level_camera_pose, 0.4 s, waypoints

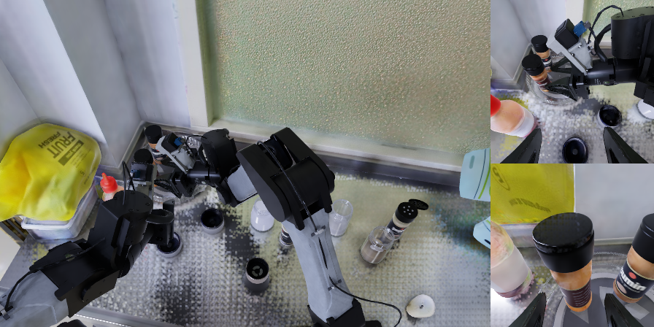R -202 739 529, -93 29 24, 26 4 96, 58. L -173 633 377, 12 52 84, 99 0 -15, 62. Camera 805, 0 80 60, 100 0 0
R449685382407529524526504596058 L457658344512552584599500485062

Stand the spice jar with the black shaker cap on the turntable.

R464676378412535532535503594059 L457658344512552584599501485062
